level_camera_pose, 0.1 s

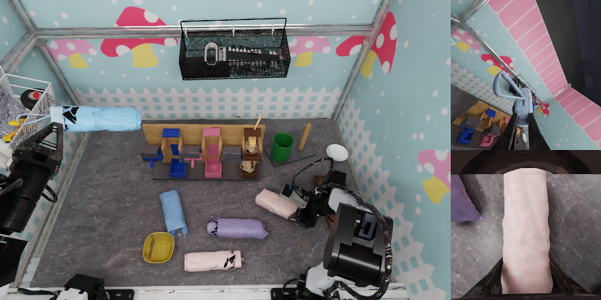R 236 855 386, -45 86 26, 49 -1 87, 58. L -334 381 347, 17 -19 97, 57 -78 -25, 16. Camera 882, 0 79 61, 100 0 0
R559714346455586526549499587058 L416595337517481597557422475016

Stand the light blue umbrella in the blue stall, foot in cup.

R559715345455586524549501587018 L417595337517481597557422475000
